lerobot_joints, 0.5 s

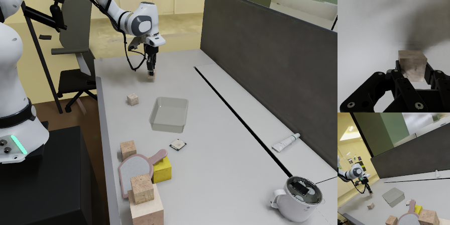R joints 49 49 -12 -94 13 142 55, 538 425 64, 0 1 -100, 44 90 1, 40. Camera 283 -641 607, 25 76 -60, 95 -31 1
{"j1.pos": 49.1, "j2.pos": 48.5, "j3.pos": -11.9, "j4.pos": -93.6, "j5.pos": 13.5, "j6.pos": 142.1, "j7.pos": 55.2, "grip.pos": 46}

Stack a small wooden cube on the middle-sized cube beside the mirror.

{"j1.pos": 47.7, "j2.pos": 36.1, "j3.pos": -12.7, "j4.pos": -112.9, "j5.pos": 12.7, "j6.pos": 148.4, "j7.pos": 47.6, "grip.pos": 1}
